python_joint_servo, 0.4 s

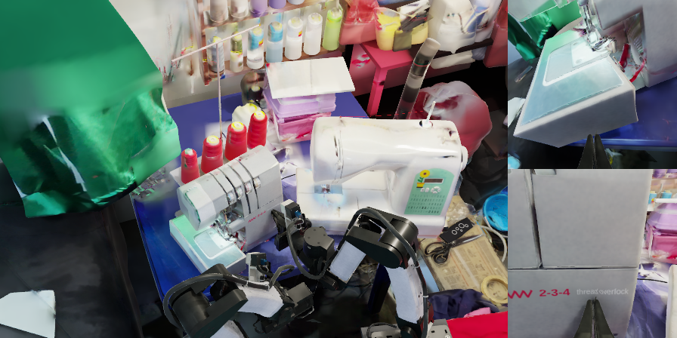R joints 49 114 33 78 22 1, 349 72 131, 89 45 -4, 45 -89 -1, 0. L joints -64 72 18 -40 -69 -69, 193 194 84, 82 44 -36, 29 -87 -41, 0. Camera -479 225 1338, 63 -7 -77, -11 -99 0
right.servo_j([0.849, 1.983, 0.575, 1.357, 0.384, 0.021])
right.gripper.move(0.000)
left.servo_j([-1.109, 1.257, 0.309, -0.706, -1.198, -1.197])
left.gripper.move(0.000)

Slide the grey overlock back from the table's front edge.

right.servo_j([0.802, 2.004, 0.632, 1.361, 0.272, 0.019])
left.servo_j([-0.872, 1.230, 0.304, -0.436, -1.336, -0.686])
